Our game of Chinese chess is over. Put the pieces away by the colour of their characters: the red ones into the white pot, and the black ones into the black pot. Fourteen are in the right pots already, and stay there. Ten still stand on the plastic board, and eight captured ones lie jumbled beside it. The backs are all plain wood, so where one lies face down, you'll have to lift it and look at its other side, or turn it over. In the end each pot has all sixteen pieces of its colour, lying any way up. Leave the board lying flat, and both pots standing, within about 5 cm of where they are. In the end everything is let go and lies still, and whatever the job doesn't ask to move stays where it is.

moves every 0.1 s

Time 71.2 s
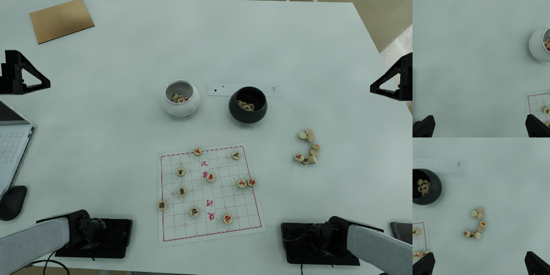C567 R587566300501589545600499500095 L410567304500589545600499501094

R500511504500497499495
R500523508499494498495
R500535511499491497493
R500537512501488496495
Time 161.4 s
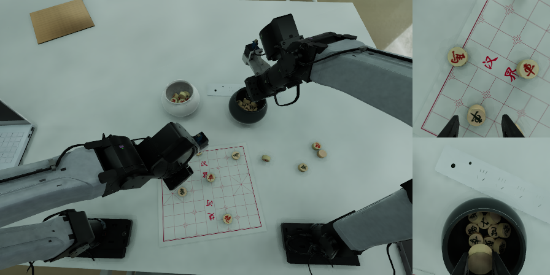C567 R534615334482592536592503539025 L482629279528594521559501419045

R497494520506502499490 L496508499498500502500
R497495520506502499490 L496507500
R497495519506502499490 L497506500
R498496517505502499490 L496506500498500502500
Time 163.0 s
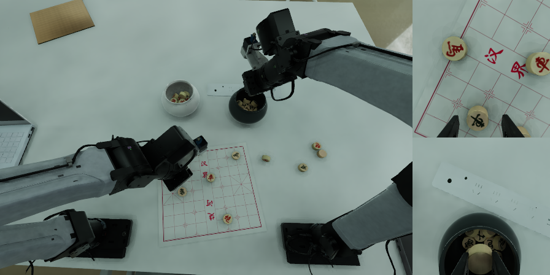C567 R533614340483590541593500537025 L480634279524595519559501419045

hold
hold
L502498500
L502498500
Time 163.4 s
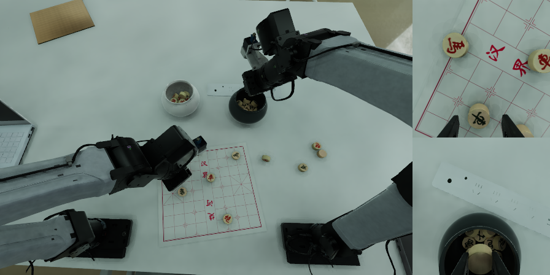C567 R533614340483590541593500537025 L480634278523596518559501419045

L502498501
L502498501
R500510499497499499490 L501504502499499500500
R500521498495499498490 L499511503498498502500
R501529497493500497490 L497515502497498504500
R502532496492500497490 L496518500496499505500
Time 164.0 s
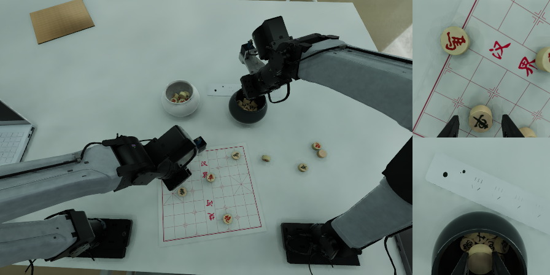C567 R533620339485592536593500537025 L479637278520597516560501420045

R502528496493500497490 L498514498497499504500
R502525496494500498490 L499511498498500503500
R501518496496500498490 L499508498498500502491
R501512497497499499490 L500508499499500502491
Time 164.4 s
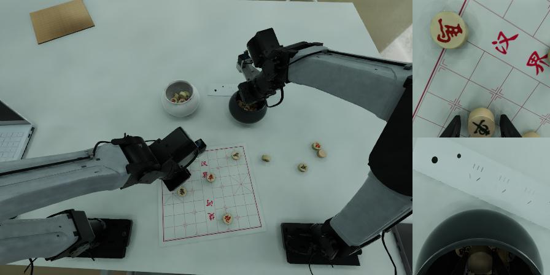C567 R533628338488594530593500537025 L478640278516598513560501420039

R501507498498500499514 L500507499499500501473
R501505498499500500512 L500506499499500501477
R500490500502500501509 L500496499499500501488
R499475502506500503500 L500488499499500501490
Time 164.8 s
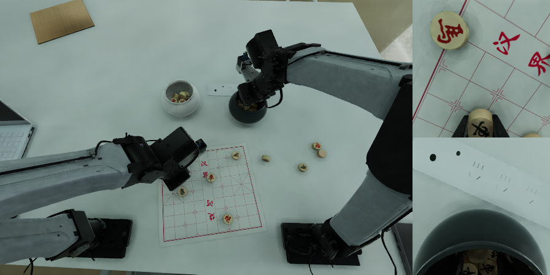C567 R533628338488595530593500537036 L478639278516598513560501420024

R502456501509500504500 L508474506500500500490
R504438500513500505500 L514463513501499498490
R517442492511501504500 L520461519503499496490
R529458483506502502500 L520467521503499496490
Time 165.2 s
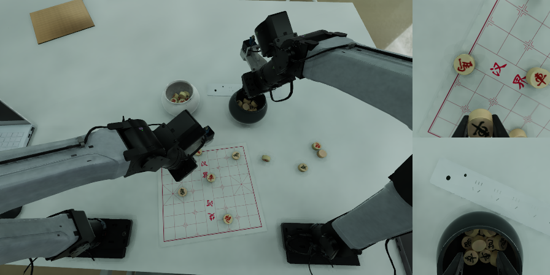C567 R534613339484590541593500537036 L485628284520596517561501420024

R539484474500503499500 L518477520502499498490
R544501470497504498500 L519484521501499498490
R543506469496504498500 L521489523501499498490
R540502470498504498500 L522491524502499498490
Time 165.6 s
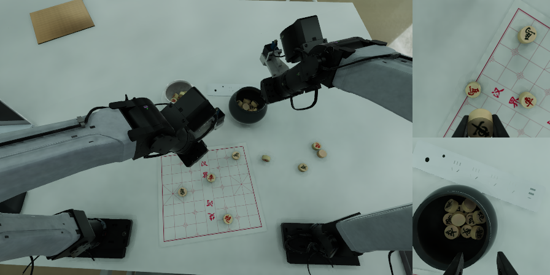C567 R547614331488591539595499531036 L492620292525595521562501421024

R539499473500504499500 L525490526503499497490
R538500473500504499500 L527490527504499496490
R539502475500504499500 L528492528504499496490
R538503476501504499500 L528493529504499495490
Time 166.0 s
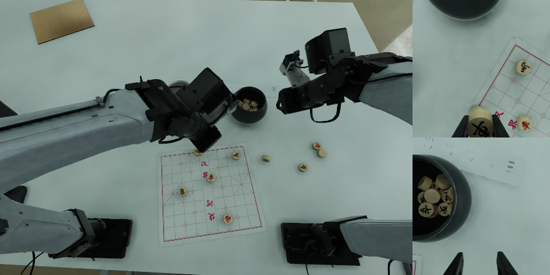C567 R559615323493592538597498524036 L501616301529592525563501422024

R537504476501504498505 L529494531505499495490
R536504475501504498505 L530494532505499494490
R535504476501504498500 L533494533506499493490
R536506476501504499500 L534495534506499493490
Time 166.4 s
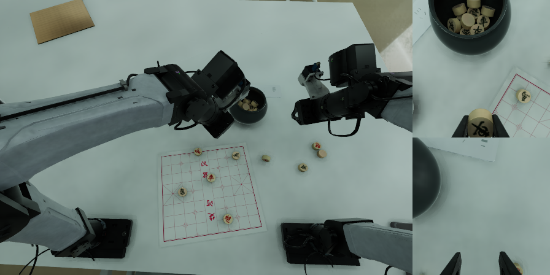C567 R572618316498593537599496516041 L511613310534589529564501423024

R536507475501504499500 L534496534506499493490
R535508475501504499500 L534497535506499493490
R534508475501503498500 L534498535506499493490
R533508476501502498500 L535499535506499493490
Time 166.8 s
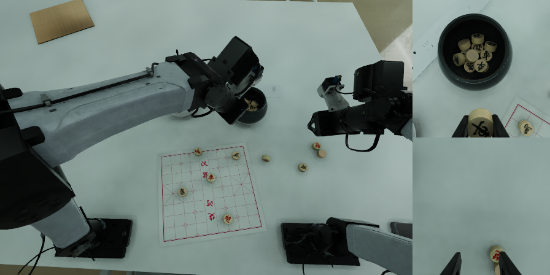C567 R584621308502593536600494508041 L521611320539585534564501423024

R531509476501501499505 L534501534505499494490
R529510477501501499505 L532502532505499494490
R523511479 L528504528504499495490
R518511481501499499500 L524505525503498496490
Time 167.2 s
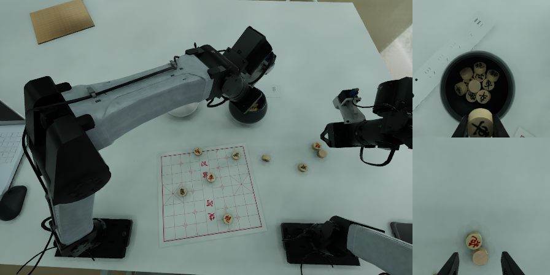C567 R594625301506594535600493502045 L530611329543582538565501424024

R511512485 L521505522503499496490
R506513488 L518507519502499497490
R501509493502497500500 L510508512
R499508495501498501500 L510508511
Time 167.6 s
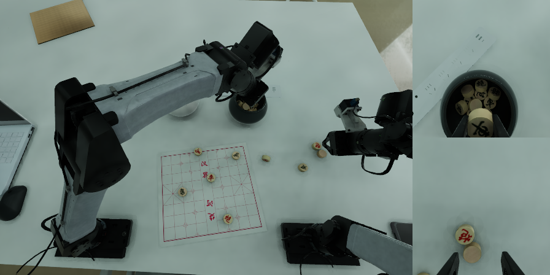C567 R597629298506594534600493503045 L535610334546579540565501424024

R498507497500498502500 L509509509500499499490
R498508495 L508509509
R497511493498498502500 L506511507
R497512492497499502500 L507511508
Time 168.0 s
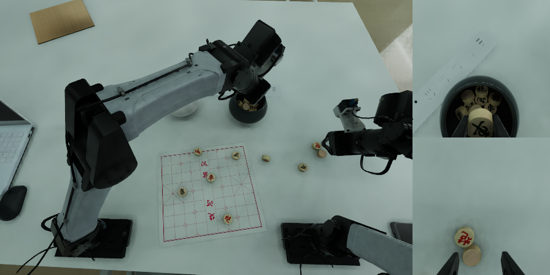C567 R597630298505594534600493503045 L537610336546579541565501424024

R497511493498499502500 L507510507500499499490
R497511493498499502500 L506510506
R497510492498499502500 L505511506
R497510492498499502500 L506511507
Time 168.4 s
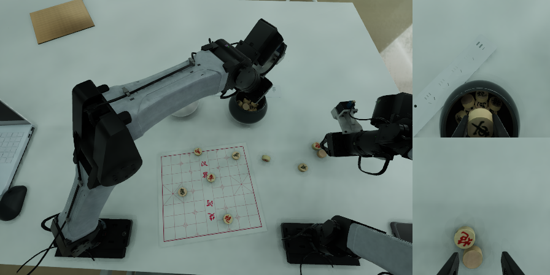C567 R597632297505594533600494504045 L538610337547578541565501424024

R497510492498499502500 L507511507
R497509493498499502500 L504511505
R497507493 L503510504
R497505494 L501510503
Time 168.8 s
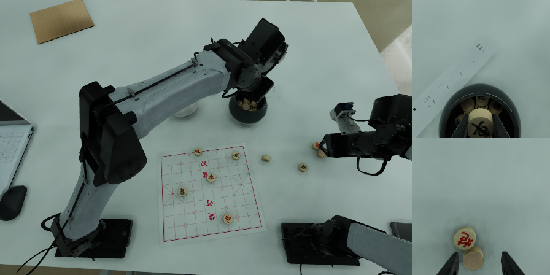C567 R596633297505595531600494504045 L539611338547578542565501424024

R497504494 L502510503
R497504494 L502510503
R497504494 L502510503
R498504494 L502509502
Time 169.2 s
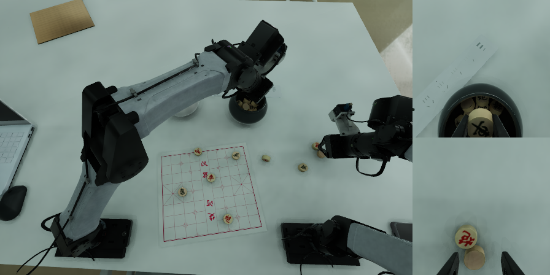C567 R596634296504595531600495504045 L539613338546579541565501424024

R499502496 L502505502
L502499502
L502497502
L502497501
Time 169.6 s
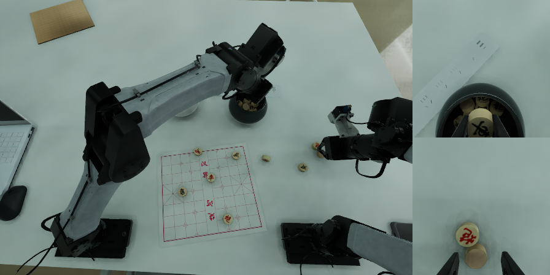C567 R596635295503595530600496505045 L539614339546579541566501425024

L502497501
L501498500
hold
hold
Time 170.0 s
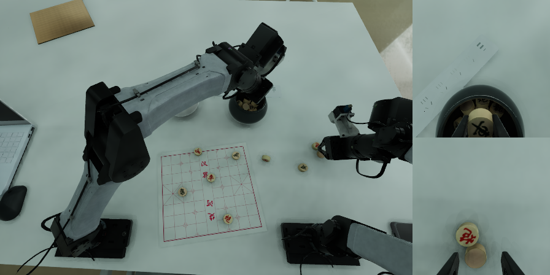C567 R596634295503595531600496505045 L540614339546578541566501425024

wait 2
R498506498497500501500 L500506500499500501490
R497513496494499502500 L500513499498500502490
R496518494492499503500 L499520499498500503490
R496520492491499503500 L499526499497500504490
R496516494493500503500 L498529498496500505490
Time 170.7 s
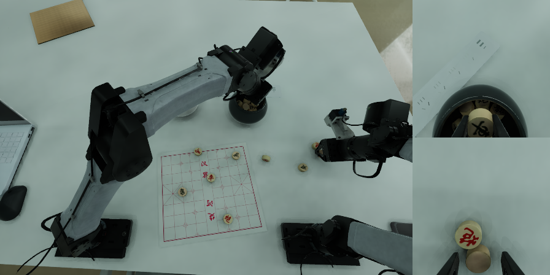C567 R595639294500597524600498505045 L540617339545580540566501425024

R497512495495500502500 L498531498496500505490
R497510496495500502491 L498525498497500504490
R497510496495500502491 L498517498498500503490
R498509496496500501473 L498510498499500502514
